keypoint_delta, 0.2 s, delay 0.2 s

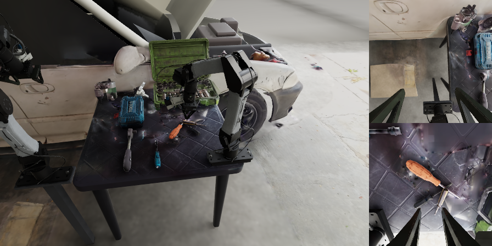R 8 629 826, -12 99 -1, -13 -1 99, 40. L -650 420 782, -5 90 43, 99 0 12, 92. Camera 730, 0 64 77, 100 0 0

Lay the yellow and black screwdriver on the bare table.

R528512533481498498511500507 L500500500500499500500499500
